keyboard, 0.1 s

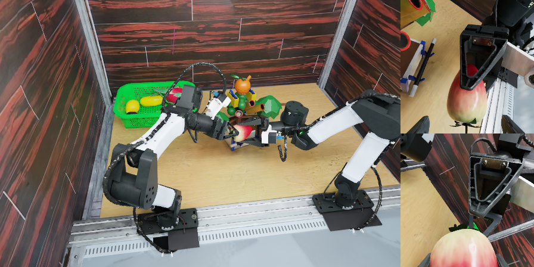R 141 630 673, -99 0 -15, -7 -87 49, 56. L 99 611 666, 85 48 22, 44 -42 -79, 74. Camera 835, 0 68 73, 100 0 0

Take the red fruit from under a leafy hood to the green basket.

R> x11 L> d3 f2 w1
